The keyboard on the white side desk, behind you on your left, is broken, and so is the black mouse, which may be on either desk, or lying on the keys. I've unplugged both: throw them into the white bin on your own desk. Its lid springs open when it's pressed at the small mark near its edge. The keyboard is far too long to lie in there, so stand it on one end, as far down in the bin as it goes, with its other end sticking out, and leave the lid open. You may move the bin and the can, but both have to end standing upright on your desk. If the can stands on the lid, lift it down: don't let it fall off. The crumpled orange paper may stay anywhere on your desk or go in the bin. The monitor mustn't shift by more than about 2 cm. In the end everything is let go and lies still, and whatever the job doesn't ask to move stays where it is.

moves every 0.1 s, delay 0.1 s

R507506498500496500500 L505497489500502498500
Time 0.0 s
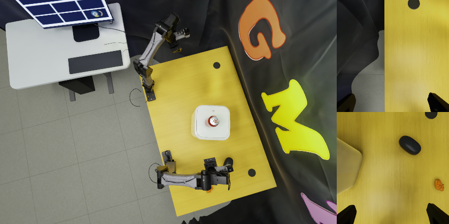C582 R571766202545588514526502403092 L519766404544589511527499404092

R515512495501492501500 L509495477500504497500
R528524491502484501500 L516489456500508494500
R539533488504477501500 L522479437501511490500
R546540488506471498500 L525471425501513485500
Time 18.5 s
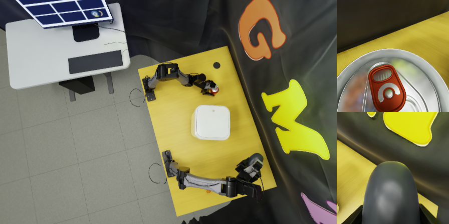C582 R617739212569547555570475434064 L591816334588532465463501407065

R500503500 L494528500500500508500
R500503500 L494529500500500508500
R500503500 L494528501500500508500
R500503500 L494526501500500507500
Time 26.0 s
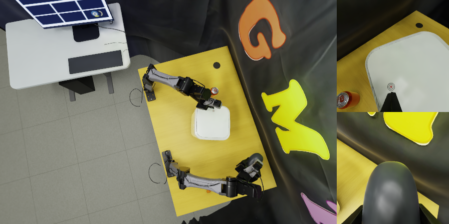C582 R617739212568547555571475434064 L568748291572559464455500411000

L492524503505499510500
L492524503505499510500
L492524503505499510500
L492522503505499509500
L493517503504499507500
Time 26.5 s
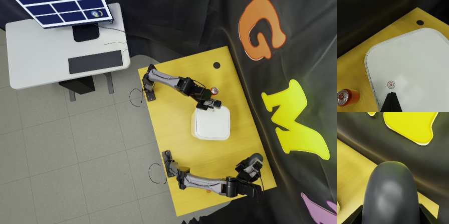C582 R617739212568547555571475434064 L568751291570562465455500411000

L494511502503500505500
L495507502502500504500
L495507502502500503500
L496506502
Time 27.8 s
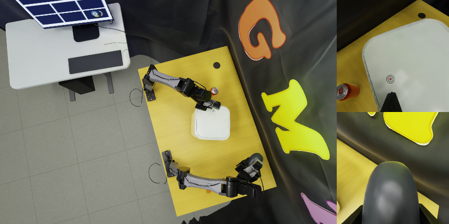C582 R617739212568547555571475434064 L567753291567566467456500410000

L499503501
L499502501
L499502501
L499502501
L499502501
L499502501
L499502501
L499502501
L499502501
L499502501
L499502501
L506509498
L513516496
L518522494
L524524492
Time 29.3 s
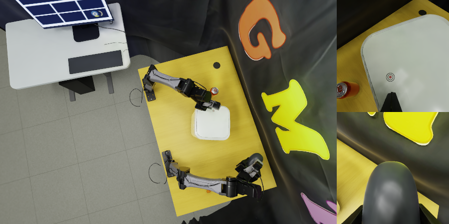C582 R617739212568547555571475434064 L566755292566568468456500410000

L523522492
L521519494498500497500
L516517495497500496500
L511523498
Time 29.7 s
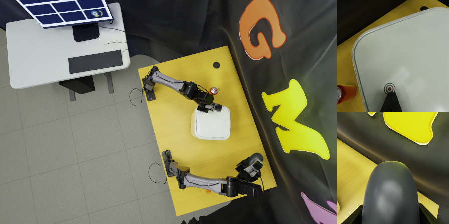C582 R617739212568547555571475434064 L571762289566568468456500410000

L505529500
L501536502501500503500
L499536502503500506500
L498536503504500508500
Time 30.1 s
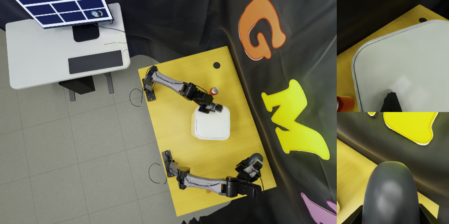C582 R617739212568547555571475434064 L574762288572560465455500410000

L498523507505500510500
L497510510505500510500
L494493520505500510500
L490477529504500509500
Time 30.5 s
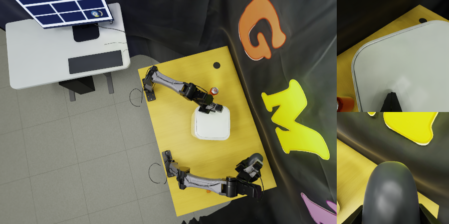C582 R617739212568547555571475434064 L574762288571560465455500410000

L482475547503500507500
L475481559503500507500
L468496567503496508500
L462493569501492507500
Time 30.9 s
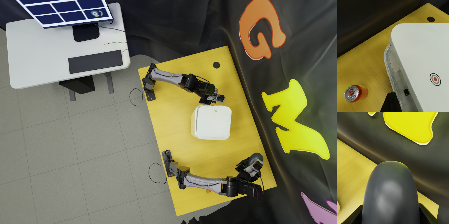C582 R617739212568547555571475434064 L573754303570566472462501408000

L460490569500487504500
L461489570500483502500
L464494571500479503500
L467499573500476504500
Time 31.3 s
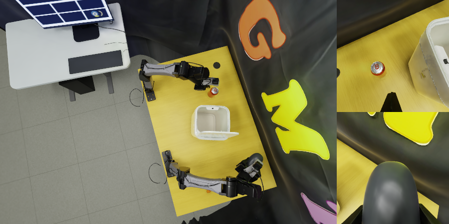C582 R617739212568547555571475434064 L565753325570569483476500403000

L471501568500476504500
L473501563500477504500
L476500548500482502500
L480498537500486501500
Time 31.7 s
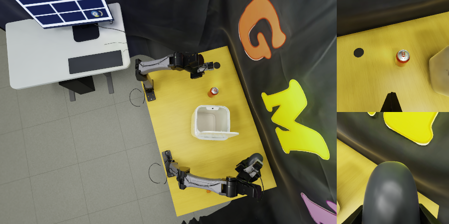C582 R617739212568547555571475434064 L557753349569573503503501400000

L484497521500492500500
L489495510500496499500
L491495504
L491495503
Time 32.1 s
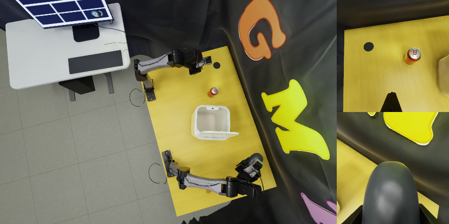C582 R617739212568547555571475434064 L554754356567574508511501401000

L491495503
L492495503
L492494503
L492494503
L492494503
L492494503
L492494503
L492494503
L493495503
L495497502
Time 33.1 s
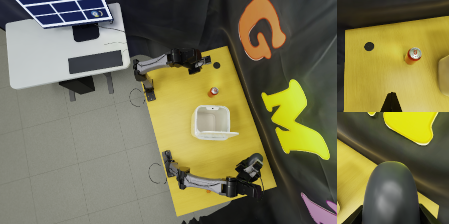C582 R617739212568547555571475434064 L553753356567573509512501401000

hold
L500502500
L501502500
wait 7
R497492502501501498500 L490504507499495502500
R494484503502502496500 L479506514498490504500
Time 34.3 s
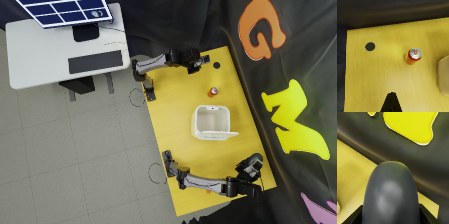C582 R617739212568547555571475434064 L552752357568573509513501401000

R487468506503504493500 L457511527497482507500
R481452509504507490500 L440512535496476508500
R472433513505509485500 L428514538496472508500
R466418514506511480500 L425515538496470509500
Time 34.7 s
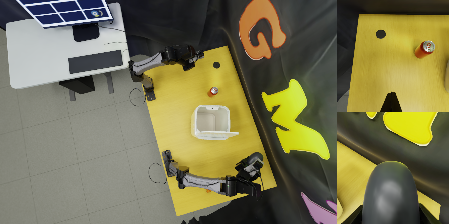C582 R616737214570546555569477431064 L540756366560577519531499405000

R463410513507513477500 L426519535496470510500
R463410512508514477500 L428521534496469511500
R465416513509515478500 L429523531496470512500
R467423513511516479500 L429522529496470512500
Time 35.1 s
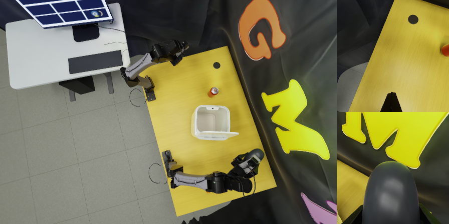C582 R605715222580531552560470426064 L517760379545583534562499421000

R466431518511516480500 L430521525497470512500
R465432520512516480500 L432521522497471512500
R465435522513516480500 L433521520497471511509
R466438520514517481500 L434520520497471511509
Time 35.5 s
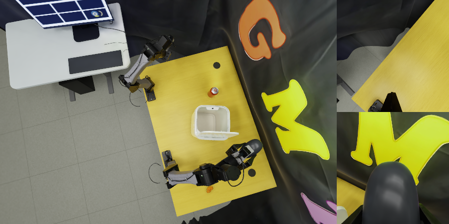C582 R595701236585516549552467421064 L494766390522587543585504448001

R469448519514518484500 L435519518497472512518
R471454519514518485500 L436517516498474512513
R475464521514519488500 L436517515497475513518
R478473525513520491500 L436516515498475513512
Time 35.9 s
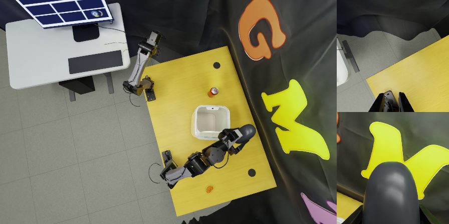C582 R585692251588505547546466418064 L475771396501590544597510478019

R483487530512520495500 L436514517498475512518
R487499537511521499500 L436515521499475512512
R488510537510521501500 L434515524499475512518
R486514535511521502500 L433516525499475512513
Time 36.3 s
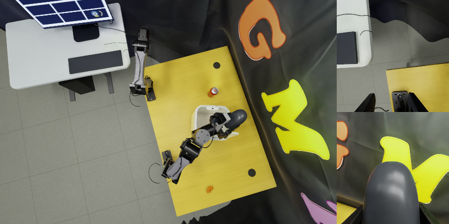C582 R574690270592497539537468412064 L451777400475590535597521515045

R487521526512522504500 L429515525500475512519
R490530523513522506500 L426515525500475512513
R497544518511522509500 L423516523500474513519
R501555515510522511500 L421517523501474513513
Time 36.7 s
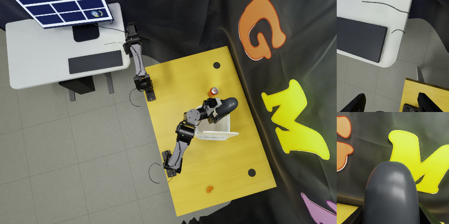C582 R568697283596498529528473408064 L431782404460589523587528541067

R505561505508520512500 L418518521501473513519
R505564498505518513500 L415517519503472514513
R505562488504517512500 L412516519504471515507
R505562484503516512500 L409512519506470517500
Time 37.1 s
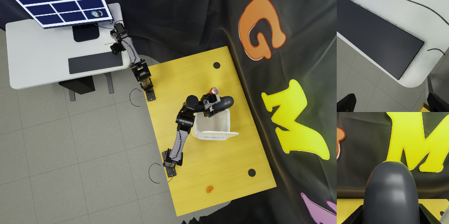C582 R569715290599509514515485402064 L404793407447585502565539565091

R505565480502515512500 L406510519508470518500
R505569478501515513500 L405512516508469519500
R506570474500514514500 L405516512508469520500
R506565471502512515500 L405518509508470521500
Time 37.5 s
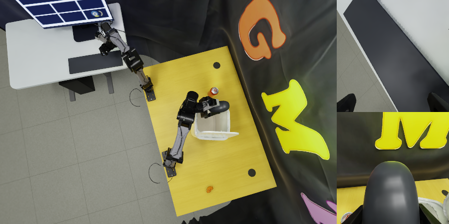C582 R569733287597523506508491401064 L376801410439578486536543582091

R503554472503509514500 L407521505508471521500
R500540472505507512500 L409522502508471522500
R497517474507505508500 L418521500508474521500
R497501475508504505500 L429520498506477520500
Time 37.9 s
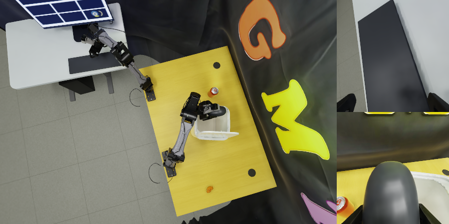C582 R571754285592539500503492400064 L348810411434569471503541591091

R498492478506504502500 L447515497505482517500
R499491479503504500500 L459511498503486515500
R499493481500504499500 L475505499502491511500
R500493481498504498500 L485502501501494508500
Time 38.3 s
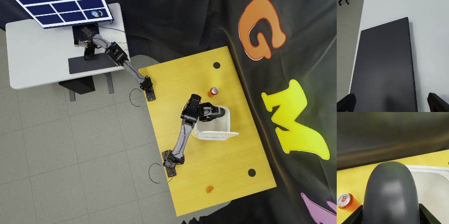C582 R570755284590543503503501400064 L333817409431562463483535592091

R500493480498504498500 L491501501500497505500
R500492480497504497500 L492501502499498504500
R500492480497504497500 L493502501499498504500
R500491480498504497500 L493503501499498504500
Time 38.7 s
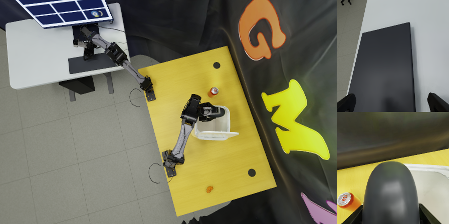C582 R570755284590543504504501400064 L331816409430561462480534592091

R500490480498504497500 L493503501498498503500
R500490480498504497500 L494504501498498503500
R500490480498504497500 L494504501498498503500
R500490480498504497500 L495506500498498502500
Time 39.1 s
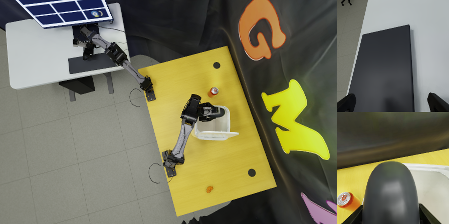C582 R570755284590544503504501400064 L331815410430561462479533592091

R500490480498504497500 L495506500498498502500
R500490480498504497500 L495506500498498502500
R500490480498504497500 L495506500498499502500
R501490482498504497500 L495506500498499502500
R502492486498504497500 L495506500498499502500
